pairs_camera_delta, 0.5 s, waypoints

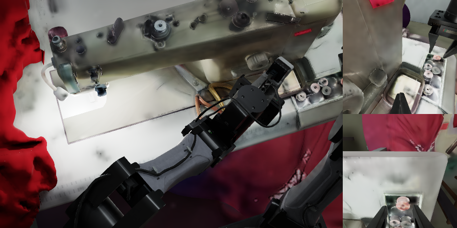R 391 -82 1026, -1 23 97, 30 93 -22, 38. L 218 -70 983, 63 -54 56, 73 65 -20, 0. Camera 989, 0 -29 -96

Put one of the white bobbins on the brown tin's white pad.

R: position x=-4 y=+9 z=+11 rotation rx=-1.4 ry=-0.3 rz=+0.1 grip=-1 | L: position x=-2 y=+9 z=+26 rotation rx=-0.5 ry=-0.5 rz=+0.2
